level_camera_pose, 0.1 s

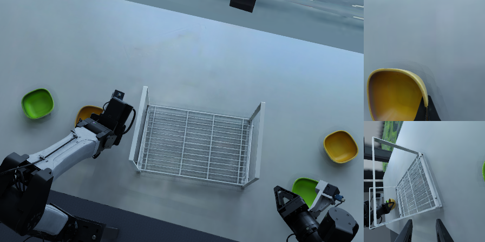R 258 930 110, -33 55 77, 49 79 -35, 32. L -236 1025 330, -23 86 45, 89 37 -25, 3. Camera 1057, 0 95 32, 100 0 0
R564732278467555577549579465032 L441756333477586545589537475003

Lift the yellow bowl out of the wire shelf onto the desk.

R564732278467554577549580465033 L441757332476587544589537474000
